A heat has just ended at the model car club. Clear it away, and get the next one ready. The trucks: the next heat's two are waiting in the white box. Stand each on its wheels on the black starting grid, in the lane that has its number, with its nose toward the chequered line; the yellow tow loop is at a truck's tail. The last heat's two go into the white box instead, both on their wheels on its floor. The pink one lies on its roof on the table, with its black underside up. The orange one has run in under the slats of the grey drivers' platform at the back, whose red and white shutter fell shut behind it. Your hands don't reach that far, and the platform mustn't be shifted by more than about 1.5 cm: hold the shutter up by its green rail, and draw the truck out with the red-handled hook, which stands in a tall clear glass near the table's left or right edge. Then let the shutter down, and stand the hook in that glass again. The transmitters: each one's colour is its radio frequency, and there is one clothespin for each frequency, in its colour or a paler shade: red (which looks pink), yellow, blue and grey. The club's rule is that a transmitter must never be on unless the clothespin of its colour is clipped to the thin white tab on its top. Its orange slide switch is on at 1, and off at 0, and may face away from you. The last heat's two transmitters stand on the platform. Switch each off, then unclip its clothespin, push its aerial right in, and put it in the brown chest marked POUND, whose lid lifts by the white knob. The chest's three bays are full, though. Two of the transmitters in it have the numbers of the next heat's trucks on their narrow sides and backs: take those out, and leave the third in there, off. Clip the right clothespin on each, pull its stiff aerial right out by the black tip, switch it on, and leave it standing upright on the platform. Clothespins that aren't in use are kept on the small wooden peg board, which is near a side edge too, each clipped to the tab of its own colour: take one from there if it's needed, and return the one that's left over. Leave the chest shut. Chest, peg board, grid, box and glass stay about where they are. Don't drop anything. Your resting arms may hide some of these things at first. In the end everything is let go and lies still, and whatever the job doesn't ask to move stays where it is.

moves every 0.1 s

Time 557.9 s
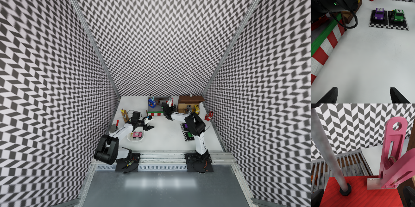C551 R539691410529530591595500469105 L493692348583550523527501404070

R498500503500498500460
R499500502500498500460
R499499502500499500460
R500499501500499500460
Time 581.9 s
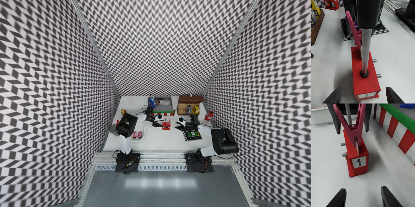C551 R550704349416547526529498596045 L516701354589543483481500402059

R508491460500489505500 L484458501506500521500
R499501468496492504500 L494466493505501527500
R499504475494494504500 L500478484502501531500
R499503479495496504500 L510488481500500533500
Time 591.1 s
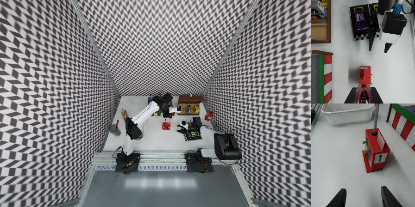C551 R550702340412544517520501598045 L533667351552586497496499400018

R478474515500495497500 L461495495
R475467519500495496500 L454489496502499498500
R475466520499496495500 L453486499503499497500
R476470518497496494505 L455489497503500497500
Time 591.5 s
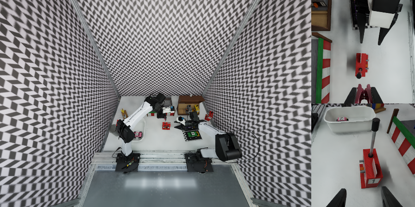C551 R542691346412546513513496599045 L519664349552585499500499400018

R476474516495496494505 L455494495
R476477515494496493500 L455496493
R477484512494497494500 L456497492501502499500
R480489508495498494500 L459498490
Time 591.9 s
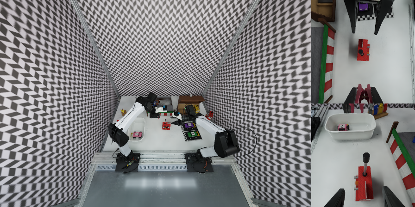C551 R534682351414550508507496600049 L506662349553585502502501400018

R484495506495499495500 L464499489
R487497506496499496500 L471499490499503500500
R489497507497500497500 L475501490
R492498506498500498500 L483503490498503500500
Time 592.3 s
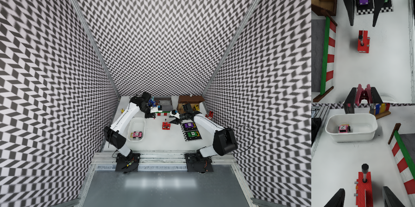C551 R531680352415552505505499600049 L497661349553585503502502400018

R490499505 L489503490
R489500505 L494503491
R487500505 L496503492
R487499507 L496503493
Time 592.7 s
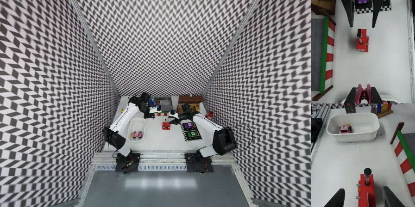C551 R528681351416553504505501600049 L496661348553585502501502400018

R486498509 L495503493
R486497510 L496502495
R487497510 L497500497
R491497509
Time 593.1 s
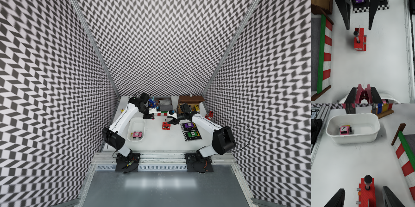C551 R526681351416554503505502600049 L495661346554584501500501400018

R493497509
R495497509
R495497508
R495497508
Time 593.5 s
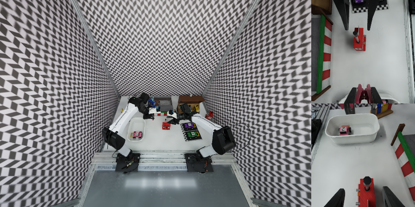C551 R525681352416554504506502600049 L495661346554584500499501400018

R495497508
R495498506
R497499503
hold
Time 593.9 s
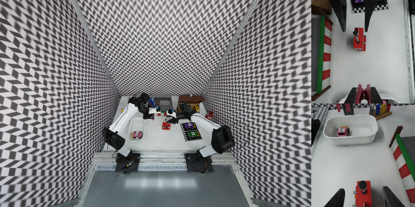C551 R524681353416553505505500600049 L495661346554584500499501400018

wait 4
R496500500
R492500500499499499500
R488500500
R487500500
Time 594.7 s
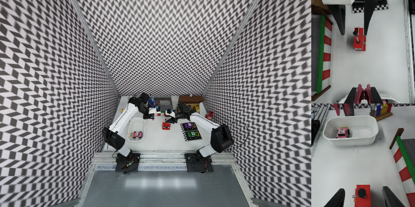C551 R521680353416554504504500600049 L495661346554584500499501400018

R492501499
R496501500
hold
hold
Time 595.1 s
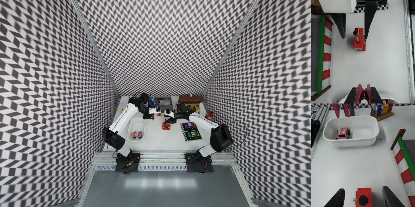C551 R520681353416554503504501600049 L495661346554584500499501400018

hold
hold
R500500500500500500460
R500500500500500500460
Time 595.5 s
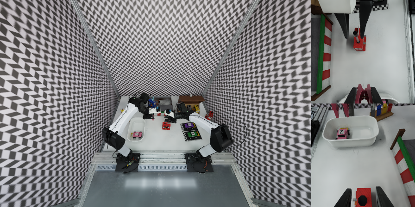C551 R520681353416554504505501600021 L495661346554584500499501400018

R500500500500500500470
R500500500500500500490
R500500500500500500490
R500500500500500500490
R501508500
R501516499
